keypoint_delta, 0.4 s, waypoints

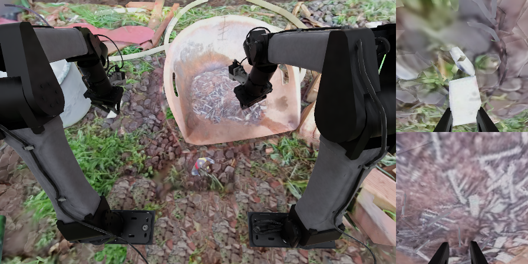R 157 559 325, -3 100 -1, 86 4 50, 25. L -305 568 310, -5 97 -24, 98 0 -20, 28. Camera 590, -1 93 37, 100 2 0

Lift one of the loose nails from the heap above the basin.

R500505499504501502496500497 L513469507478501508533501496
